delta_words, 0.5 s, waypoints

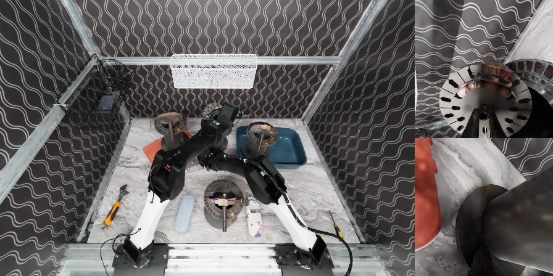R 8 773 551, 10 57 81, 78 -55 30, 1. L 39 586 614, -15 45 88, 40 84 -36, 13. Camera 800, 0 78 63, 100 0 0

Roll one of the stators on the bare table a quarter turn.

R right 6 down 27 near 11 tipnear 4 ccw 1 tipright 3 open 1 L left 2 up 1 near 6 tipnear 2 tipleft 1 close 13
